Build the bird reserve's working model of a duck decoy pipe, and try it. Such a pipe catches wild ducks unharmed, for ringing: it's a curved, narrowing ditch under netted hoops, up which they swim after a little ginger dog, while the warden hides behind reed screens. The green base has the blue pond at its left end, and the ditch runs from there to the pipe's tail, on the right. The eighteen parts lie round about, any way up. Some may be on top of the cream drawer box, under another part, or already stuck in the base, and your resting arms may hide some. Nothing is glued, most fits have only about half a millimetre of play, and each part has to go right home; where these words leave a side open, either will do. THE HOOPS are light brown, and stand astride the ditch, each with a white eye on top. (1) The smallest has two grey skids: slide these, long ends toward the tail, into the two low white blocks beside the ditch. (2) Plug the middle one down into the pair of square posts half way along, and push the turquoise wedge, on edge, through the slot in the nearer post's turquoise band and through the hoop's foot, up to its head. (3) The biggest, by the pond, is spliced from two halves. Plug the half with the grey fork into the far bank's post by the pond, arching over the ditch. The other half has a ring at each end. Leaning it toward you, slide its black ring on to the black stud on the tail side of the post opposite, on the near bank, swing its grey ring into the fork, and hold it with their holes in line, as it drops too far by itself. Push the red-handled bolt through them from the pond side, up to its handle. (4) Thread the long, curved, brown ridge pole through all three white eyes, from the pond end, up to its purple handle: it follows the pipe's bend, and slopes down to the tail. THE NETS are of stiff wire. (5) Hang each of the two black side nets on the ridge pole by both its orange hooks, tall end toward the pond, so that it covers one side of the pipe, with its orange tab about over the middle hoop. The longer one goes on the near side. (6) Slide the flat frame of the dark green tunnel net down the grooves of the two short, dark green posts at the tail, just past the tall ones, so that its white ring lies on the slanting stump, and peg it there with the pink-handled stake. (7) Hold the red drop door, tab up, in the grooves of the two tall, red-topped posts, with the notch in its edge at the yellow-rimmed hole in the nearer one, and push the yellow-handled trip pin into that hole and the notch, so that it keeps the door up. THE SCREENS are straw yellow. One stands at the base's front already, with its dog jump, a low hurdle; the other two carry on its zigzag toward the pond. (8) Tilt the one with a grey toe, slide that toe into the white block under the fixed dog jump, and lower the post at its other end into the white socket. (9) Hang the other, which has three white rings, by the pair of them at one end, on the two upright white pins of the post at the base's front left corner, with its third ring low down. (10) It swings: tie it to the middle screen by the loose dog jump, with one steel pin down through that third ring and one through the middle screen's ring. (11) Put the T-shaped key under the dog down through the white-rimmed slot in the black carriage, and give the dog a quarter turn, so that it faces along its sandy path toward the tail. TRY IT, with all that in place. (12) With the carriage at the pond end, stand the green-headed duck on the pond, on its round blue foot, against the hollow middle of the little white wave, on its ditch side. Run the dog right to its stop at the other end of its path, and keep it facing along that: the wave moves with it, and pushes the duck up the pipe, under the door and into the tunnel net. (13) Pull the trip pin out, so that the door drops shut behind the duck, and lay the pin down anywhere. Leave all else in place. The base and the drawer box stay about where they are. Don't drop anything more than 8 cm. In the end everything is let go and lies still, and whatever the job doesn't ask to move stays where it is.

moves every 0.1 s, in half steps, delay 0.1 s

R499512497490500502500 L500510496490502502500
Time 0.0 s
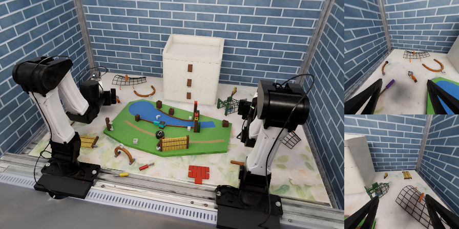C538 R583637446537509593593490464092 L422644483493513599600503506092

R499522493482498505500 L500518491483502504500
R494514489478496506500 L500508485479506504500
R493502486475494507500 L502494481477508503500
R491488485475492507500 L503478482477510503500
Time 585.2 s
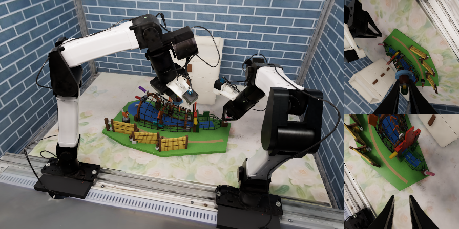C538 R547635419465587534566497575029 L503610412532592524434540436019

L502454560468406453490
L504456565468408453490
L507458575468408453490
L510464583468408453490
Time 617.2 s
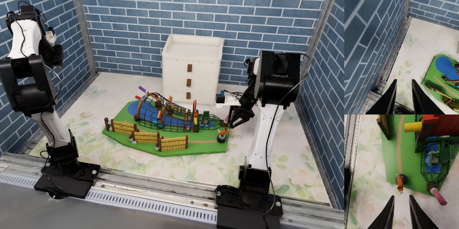C538 R554650428462592489503513599029 L389607462490579561599500516031

R477486503495566456500
R482494505500570459500
R481496509509578460500
R478492516515582461500
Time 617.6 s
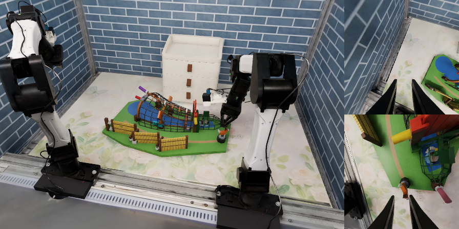C538 R547649426479597492531514594029 L389607462490579561599500516031

R473486523523590466500
R468482528532594472500
R467480527539598480500
R464474528545600487500
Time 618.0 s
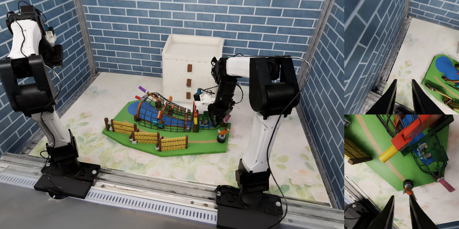C538 R539648426495600504564500577029 L389607462490579561599500516031

R459468530552602496500
R458464532554604506500
R453460532560602517500
R452456531562602527500
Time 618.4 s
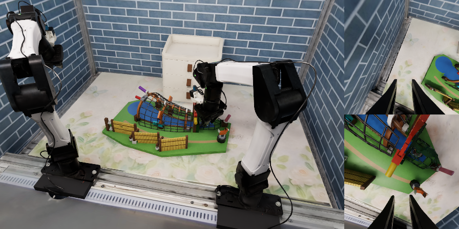C538 R529646425503597522589487544029 L389607462490579561599500516031

R449462532561588535500
R447464536559578539500
R466484538546556531500
R482500536532540521500
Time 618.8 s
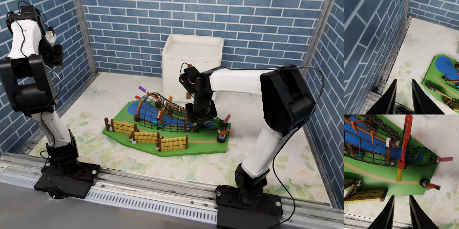C538 R521646424503592539599492511029 L389607462490579561599500516031

R496496535525526513500
R498490534522518510500
R497484532521514507500
R499486528519510506500
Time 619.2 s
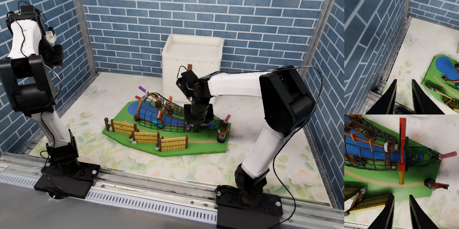C538 R520647425503591542600495503029 L389607462490579561599500516031

R501486527518510503500
R500486524516508503500
R499484522514506502500
R499486517512504503500
